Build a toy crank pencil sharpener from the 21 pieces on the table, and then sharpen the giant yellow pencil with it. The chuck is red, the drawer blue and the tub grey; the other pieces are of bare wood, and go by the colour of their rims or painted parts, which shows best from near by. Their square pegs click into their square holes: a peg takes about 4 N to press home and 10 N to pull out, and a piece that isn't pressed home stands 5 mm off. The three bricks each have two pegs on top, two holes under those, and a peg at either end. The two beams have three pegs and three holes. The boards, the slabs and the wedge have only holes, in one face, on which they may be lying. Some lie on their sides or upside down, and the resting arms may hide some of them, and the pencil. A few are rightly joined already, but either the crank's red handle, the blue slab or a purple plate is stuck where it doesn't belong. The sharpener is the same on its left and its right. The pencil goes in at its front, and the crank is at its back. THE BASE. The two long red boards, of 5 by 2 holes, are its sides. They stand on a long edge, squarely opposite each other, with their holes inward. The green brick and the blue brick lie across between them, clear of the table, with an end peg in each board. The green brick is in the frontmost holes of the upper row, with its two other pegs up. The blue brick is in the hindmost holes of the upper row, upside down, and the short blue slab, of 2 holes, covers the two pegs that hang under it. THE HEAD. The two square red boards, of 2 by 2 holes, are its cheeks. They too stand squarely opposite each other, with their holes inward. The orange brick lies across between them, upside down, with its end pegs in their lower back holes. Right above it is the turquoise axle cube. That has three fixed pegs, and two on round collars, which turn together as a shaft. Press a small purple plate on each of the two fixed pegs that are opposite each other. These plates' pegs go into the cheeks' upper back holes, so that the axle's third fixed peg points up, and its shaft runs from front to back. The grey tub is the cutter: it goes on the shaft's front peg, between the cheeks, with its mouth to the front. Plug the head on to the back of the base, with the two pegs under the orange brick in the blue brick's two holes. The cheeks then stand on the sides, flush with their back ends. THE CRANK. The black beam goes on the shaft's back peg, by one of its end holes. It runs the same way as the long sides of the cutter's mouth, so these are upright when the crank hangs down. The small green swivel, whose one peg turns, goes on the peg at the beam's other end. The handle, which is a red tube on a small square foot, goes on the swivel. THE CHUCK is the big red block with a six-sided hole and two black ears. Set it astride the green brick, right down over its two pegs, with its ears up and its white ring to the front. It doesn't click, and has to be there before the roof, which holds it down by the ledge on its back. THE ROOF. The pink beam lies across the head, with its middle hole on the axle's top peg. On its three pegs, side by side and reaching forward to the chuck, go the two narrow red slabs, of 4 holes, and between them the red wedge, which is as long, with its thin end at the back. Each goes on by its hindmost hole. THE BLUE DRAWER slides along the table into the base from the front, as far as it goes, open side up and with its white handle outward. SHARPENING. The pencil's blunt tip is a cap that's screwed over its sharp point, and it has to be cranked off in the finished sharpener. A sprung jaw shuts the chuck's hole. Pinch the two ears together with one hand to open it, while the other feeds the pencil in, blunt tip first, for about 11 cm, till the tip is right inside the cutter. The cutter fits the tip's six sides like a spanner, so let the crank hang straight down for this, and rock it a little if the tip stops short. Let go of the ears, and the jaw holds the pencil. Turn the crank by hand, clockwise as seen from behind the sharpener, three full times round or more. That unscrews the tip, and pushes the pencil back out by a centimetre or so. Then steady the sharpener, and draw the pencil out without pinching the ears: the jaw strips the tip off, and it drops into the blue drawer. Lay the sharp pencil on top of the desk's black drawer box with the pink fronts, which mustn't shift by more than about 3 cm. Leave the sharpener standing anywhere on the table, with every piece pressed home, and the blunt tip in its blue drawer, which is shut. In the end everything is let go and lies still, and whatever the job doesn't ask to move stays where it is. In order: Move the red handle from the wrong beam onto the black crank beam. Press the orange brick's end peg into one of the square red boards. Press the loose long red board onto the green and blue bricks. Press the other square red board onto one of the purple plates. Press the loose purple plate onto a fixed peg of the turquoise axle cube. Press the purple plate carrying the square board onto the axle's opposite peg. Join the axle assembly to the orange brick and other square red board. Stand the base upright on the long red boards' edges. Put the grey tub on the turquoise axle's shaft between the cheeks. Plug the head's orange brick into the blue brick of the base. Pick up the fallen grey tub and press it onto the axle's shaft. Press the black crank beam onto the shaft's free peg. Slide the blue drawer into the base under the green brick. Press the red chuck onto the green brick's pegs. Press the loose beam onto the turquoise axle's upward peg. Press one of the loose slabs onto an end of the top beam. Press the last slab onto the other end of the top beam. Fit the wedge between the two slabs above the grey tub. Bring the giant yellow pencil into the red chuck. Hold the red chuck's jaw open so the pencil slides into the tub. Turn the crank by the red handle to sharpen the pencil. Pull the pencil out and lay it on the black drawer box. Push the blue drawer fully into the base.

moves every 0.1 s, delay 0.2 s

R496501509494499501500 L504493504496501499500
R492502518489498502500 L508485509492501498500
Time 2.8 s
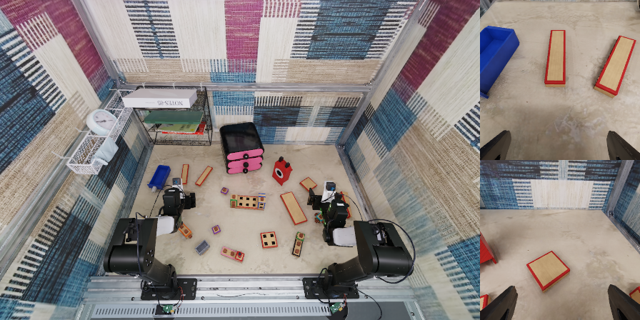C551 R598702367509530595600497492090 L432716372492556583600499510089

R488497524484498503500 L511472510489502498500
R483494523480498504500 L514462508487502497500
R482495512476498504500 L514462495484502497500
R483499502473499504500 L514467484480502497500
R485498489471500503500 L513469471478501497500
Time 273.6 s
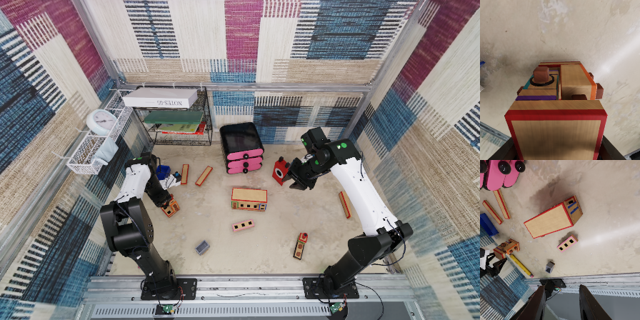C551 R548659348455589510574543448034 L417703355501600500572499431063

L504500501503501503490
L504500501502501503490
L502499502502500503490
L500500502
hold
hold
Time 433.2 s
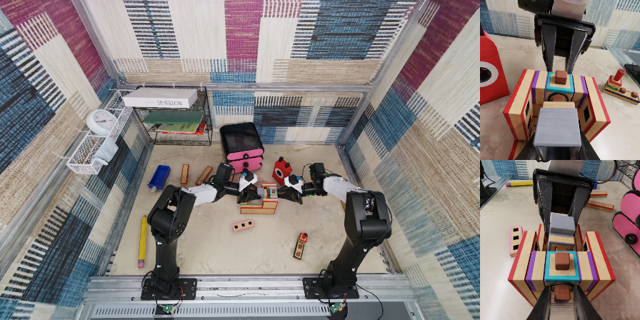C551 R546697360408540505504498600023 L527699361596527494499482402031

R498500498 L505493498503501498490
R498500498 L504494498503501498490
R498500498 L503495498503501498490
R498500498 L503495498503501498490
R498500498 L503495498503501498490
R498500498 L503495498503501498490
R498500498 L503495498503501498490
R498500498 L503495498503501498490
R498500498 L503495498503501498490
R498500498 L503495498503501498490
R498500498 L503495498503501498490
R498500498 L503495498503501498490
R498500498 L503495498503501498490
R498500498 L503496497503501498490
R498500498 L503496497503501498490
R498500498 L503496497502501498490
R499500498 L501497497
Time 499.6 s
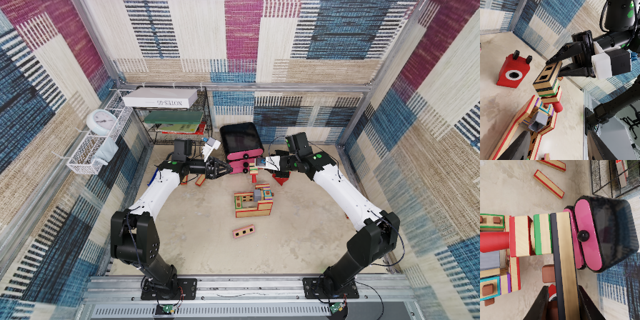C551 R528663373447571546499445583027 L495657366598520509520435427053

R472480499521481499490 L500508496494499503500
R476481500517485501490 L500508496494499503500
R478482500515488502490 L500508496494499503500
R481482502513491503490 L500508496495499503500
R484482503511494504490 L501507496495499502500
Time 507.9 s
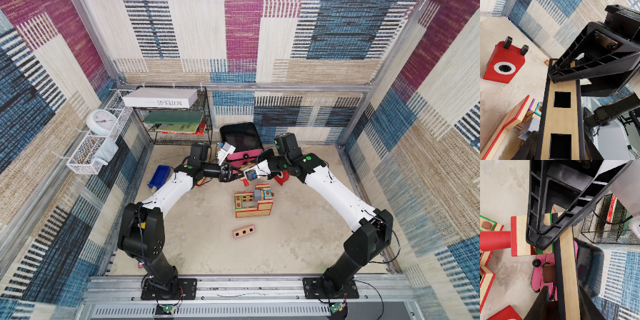C551 R515659371437563546470426560027 L508666365597523505520430432034

R498497499 L496488503504498500470
R498497499 L496488503504498500470
R498497499 L496488503503498500490
R498497499 L496488503504498500490
R499498499 L496488503504498500490
R498498499 L496488503504498500490
R499497499 L496488503503498500490
R499498499 L496488503503498500490
R499498499 L496488503503498500490
R499498499 L496488503503498500490
R499498499 L496488503503498500490
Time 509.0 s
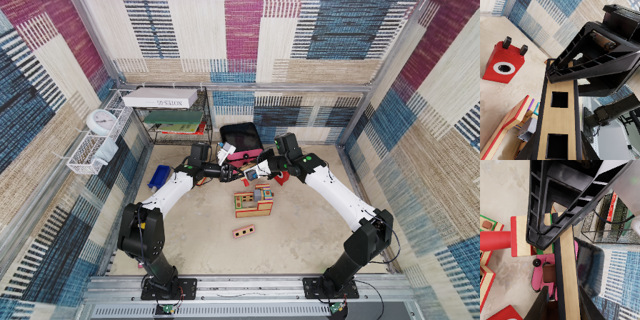C551 R515659371437563546470426560027 L508665365597523505520430431031

R499498499 L496488503503498500490
R499498499 L496488503503498500490
R499498499 L496488503503498500490
R499498500 L496489503503498500490
L497489502503498500490
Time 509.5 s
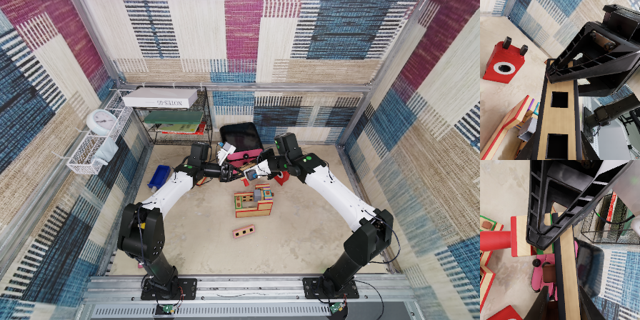C551 R515659371437563546470426560027 L508665365597524505521430431031

L497489502503498500490
L497490502503498500490
L497491502503498500490
L497491502503498500490
L497491502503498500490
L497492503
L497492503
R500502499 L497493502
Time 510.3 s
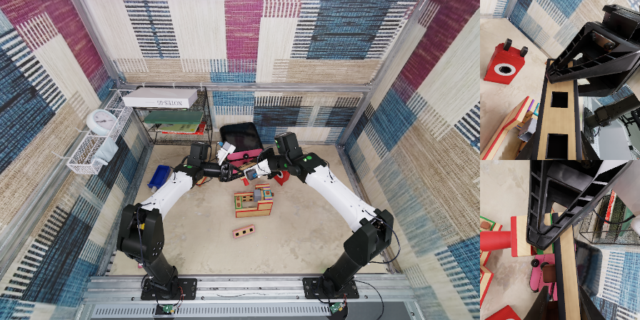C551 R515658371437562546470425559027 L508664365597524506521431431031

R500503499 L497493502
R500503500 L497493503
R500503500 L497493503
R500503500 L497493503
R500503500 L497493502
R500503500 L497493502
R500503500 L498493502
R500503500 L498494503
R500503500 L498494503
R501503500 L498494503
R500503500499500500522 L498494503
R500503500499500500522 L498494503
R501503500499501500519 L498494502
R502503501 L500494498
R503504502 L503495496
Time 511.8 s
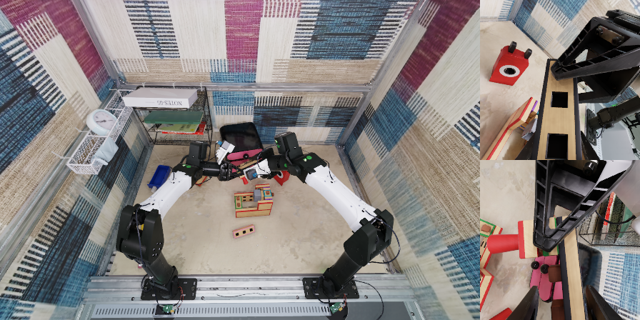C551 R514658370436562545471425560047 L507664366597525508523432431031

R503504502 L503497496500503498490
R503504502 L503497496500503498490
R503504502 L503497496500503498490
R511497498 L503497496500503498490
R518491494 L503497496500503498490
R525485489 L503497496500503498490
R529481486 L503497496
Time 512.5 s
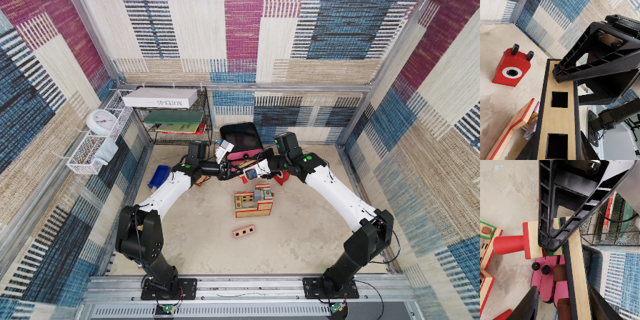C551 R514657370435561545472426561047 L506663367596525510524433430031

R532482487501500497500 L503498496
R532484488501500496500 L503499496
R523492492501500496500 L502500496
R516499496501500496500 L502500495
R510505499501499496500 L502500495
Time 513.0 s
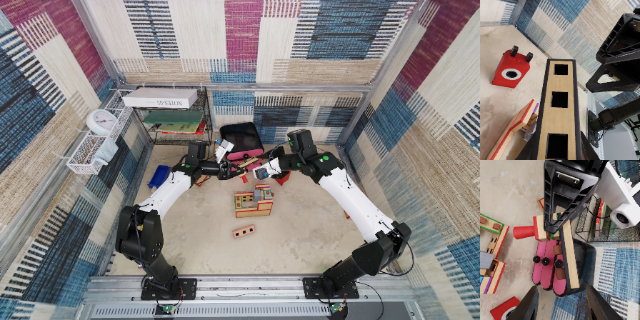C551 R522648364434560545473425560047 L506662367597524510524433430031

R508507502501500496500 L502500495
R508506503501500496500 L502500495
R508505504501501497500 L502500495
R508505504501501497500 L502500496
R507504505502501497500 L502501497
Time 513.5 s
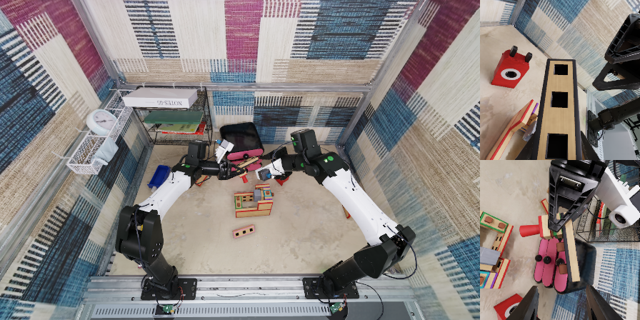C551 R523647362434561544472425560047 L507662367597524509523433429031

R507504505502501497500 L501501498
R508505505502501497500 L501502498
R508505505502501497500 L501502499
R508505505502501497500 L501502499
R507505505502501497500 L501502499
R507505505502501497500 L501502499
R507505504501501497500 L501502499
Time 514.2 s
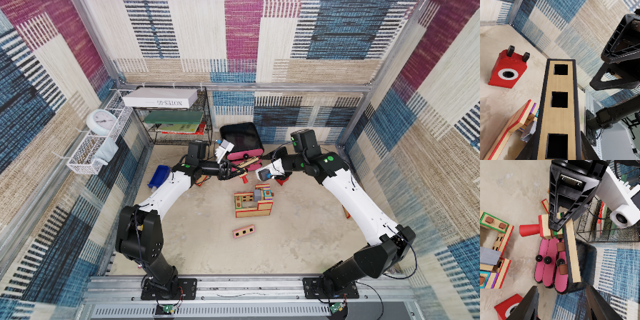C551 R524647362434561544472425560047 L507662367597523508522433429031

R506504504501501497500 L501502499
R506505504 L501502499
R505504503
R505504504
R506504504
R506504504
R505504504
R505504504
R505504504
R505504504
R507500504500503501500
R508495505498505505500
R502492512493510517500
R492489517488513528500
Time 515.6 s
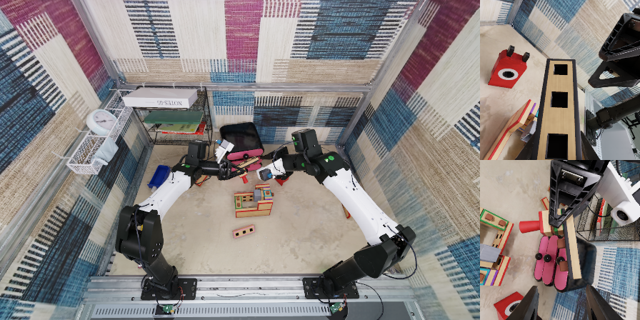C551 R525647363435561545472425560047 L507662366597523508522433429031

R485487521481514539506
R481481524478514547506
R483476519475511551500
R485471513474508553500
R490467502474502551500
